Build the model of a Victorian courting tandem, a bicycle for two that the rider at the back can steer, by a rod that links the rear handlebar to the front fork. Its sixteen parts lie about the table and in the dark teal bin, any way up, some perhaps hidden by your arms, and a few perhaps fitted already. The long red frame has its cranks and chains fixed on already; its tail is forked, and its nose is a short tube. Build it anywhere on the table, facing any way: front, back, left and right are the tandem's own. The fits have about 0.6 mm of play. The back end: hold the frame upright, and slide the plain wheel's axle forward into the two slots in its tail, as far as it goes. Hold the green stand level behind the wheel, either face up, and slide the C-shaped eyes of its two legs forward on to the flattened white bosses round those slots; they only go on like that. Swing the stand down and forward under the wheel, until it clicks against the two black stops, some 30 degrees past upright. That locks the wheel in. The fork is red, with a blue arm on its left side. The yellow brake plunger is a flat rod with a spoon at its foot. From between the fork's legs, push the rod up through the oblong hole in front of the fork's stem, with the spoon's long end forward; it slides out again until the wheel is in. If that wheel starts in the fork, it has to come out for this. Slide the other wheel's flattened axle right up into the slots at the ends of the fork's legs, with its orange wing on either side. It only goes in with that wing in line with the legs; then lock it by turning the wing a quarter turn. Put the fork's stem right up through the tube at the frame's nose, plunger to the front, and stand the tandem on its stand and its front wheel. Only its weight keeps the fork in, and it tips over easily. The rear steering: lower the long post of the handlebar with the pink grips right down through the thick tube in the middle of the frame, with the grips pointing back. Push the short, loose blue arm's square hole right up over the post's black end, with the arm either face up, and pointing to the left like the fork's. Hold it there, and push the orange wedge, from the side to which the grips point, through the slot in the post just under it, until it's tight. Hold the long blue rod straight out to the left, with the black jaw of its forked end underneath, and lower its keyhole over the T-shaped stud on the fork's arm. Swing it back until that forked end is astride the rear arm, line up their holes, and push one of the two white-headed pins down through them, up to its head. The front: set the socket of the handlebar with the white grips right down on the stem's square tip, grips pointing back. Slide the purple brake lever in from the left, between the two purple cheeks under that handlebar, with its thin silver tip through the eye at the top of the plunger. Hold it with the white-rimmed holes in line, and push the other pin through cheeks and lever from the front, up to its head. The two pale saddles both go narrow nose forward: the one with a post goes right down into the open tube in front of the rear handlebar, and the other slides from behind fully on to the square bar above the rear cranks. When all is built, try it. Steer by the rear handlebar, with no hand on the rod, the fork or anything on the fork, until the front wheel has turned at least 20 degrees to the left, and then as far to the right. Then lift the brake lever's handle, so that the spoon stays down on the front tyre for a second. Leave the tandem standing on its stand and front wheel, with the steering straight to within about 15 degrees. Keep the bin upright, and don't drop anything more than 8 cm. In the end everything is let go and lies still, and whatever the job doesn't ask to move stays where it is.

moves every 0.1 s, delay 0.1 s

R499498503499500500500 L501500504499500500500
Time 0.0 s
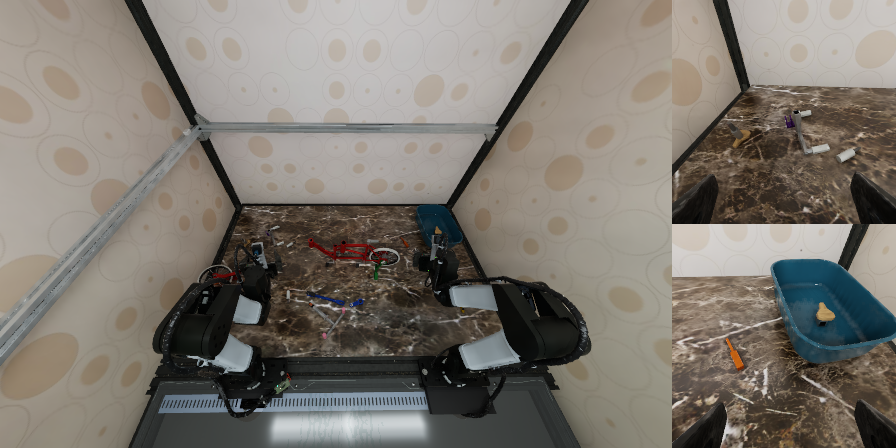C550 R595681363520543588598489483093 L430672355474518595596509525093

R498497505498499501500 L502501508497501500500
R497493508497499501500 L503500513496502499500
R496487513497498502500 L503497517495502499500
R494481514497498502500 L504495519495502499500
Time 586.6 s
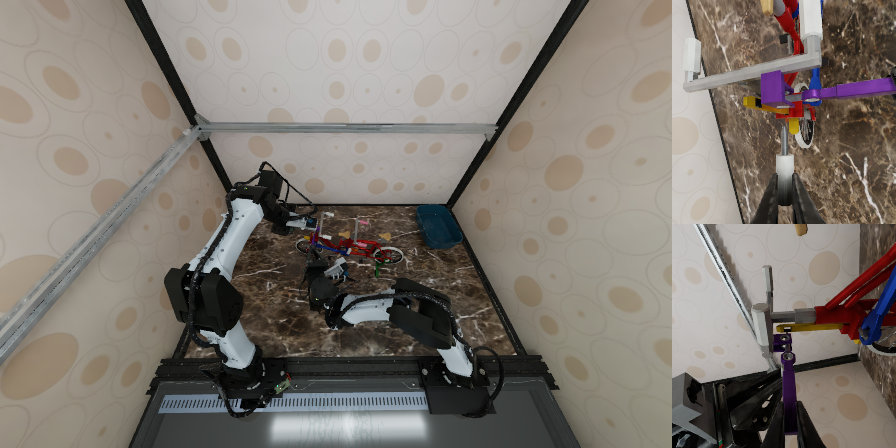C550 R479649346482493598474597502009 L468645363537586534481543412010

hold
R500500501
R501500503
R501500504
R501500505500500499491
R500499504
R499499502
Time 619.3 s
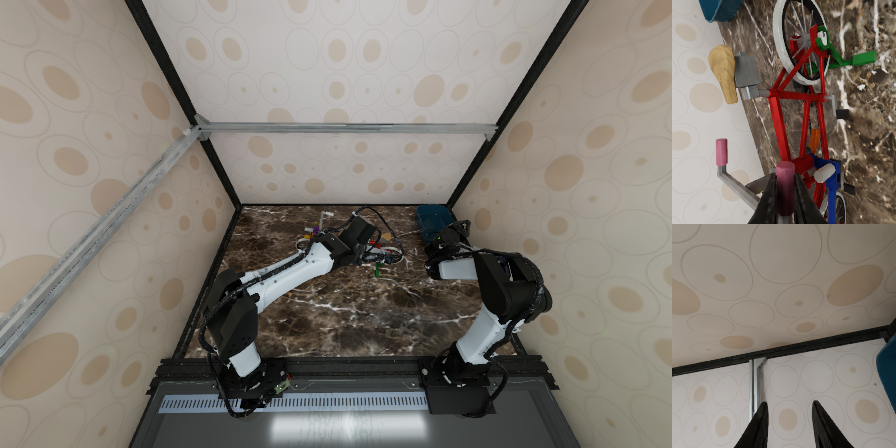C550 R621648373579492561491596525032 L524654351535571561474570433012

hold
hold
L502501501501492500500
L504502502503486500500
L506503504504481500500
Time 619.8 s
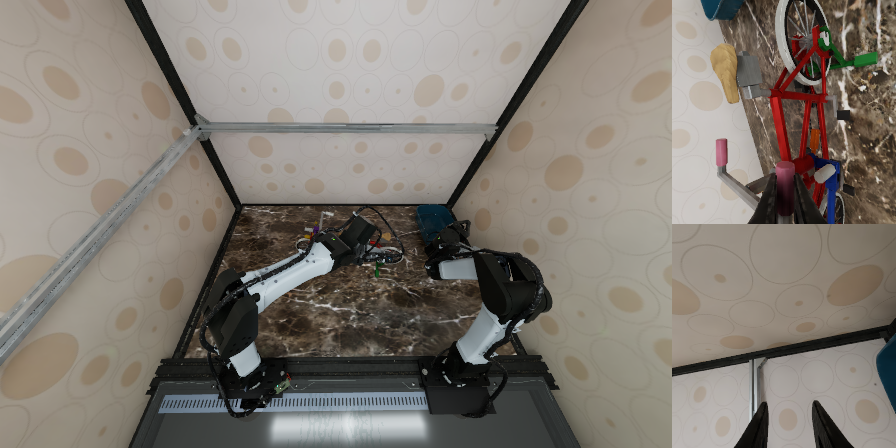C550 R621648373579492561491596525032 L525654352532571563478570432012

L506502505505478499500
L503501504503484499500
L502501503503484499500
L501501503503483499500
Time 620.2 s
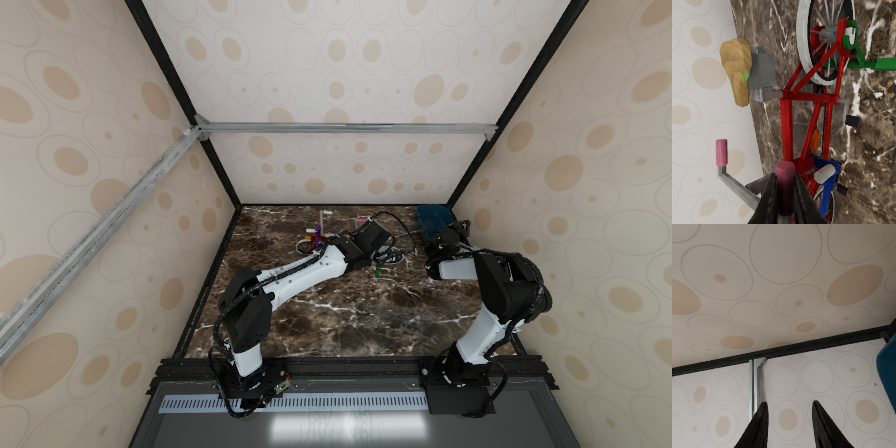C550 R621648373579492561491596525032 L528654353522568570490573432012

L501502502503485500500
L501502503503484500500
L501502503503483500500
L500502503503484500500
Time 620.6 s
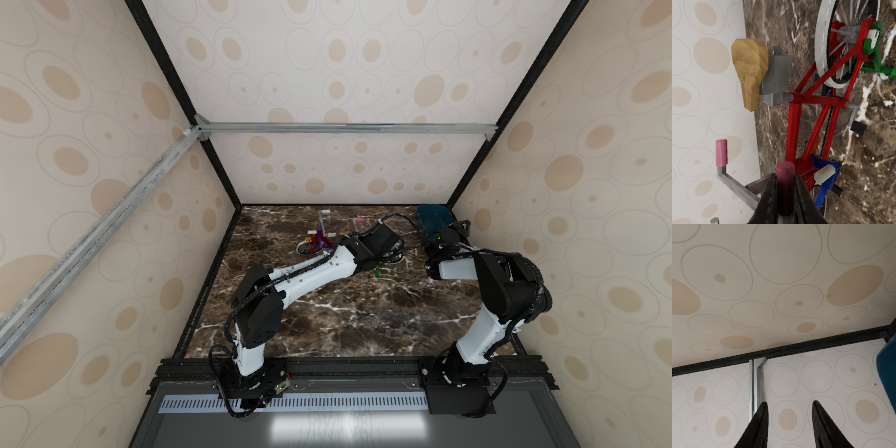C550 R621648373579492561491596525032 L530654355511565575501575434012

L498502500502489500500
L495501498501494501500
L494501498500496501500
L494502497500498502500
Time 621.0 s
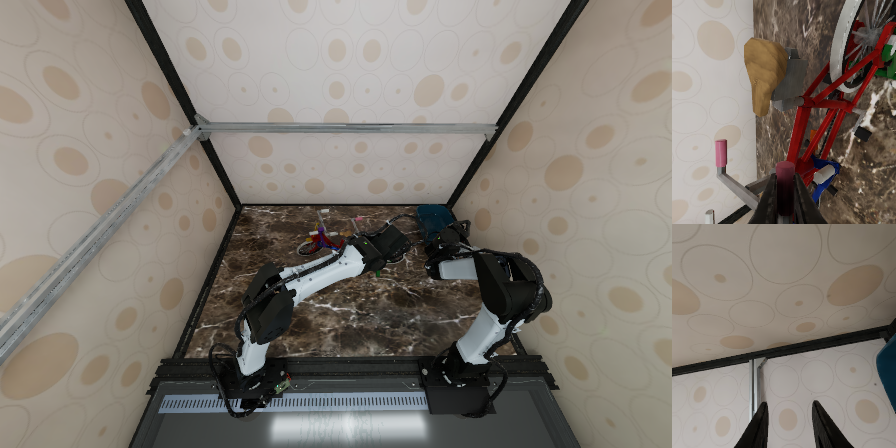C550 R621648373579492561491596525032 L530654356507564577507576436012

L495502497500498503500
L495502497500498503500
L495502498500499503500
L495502499
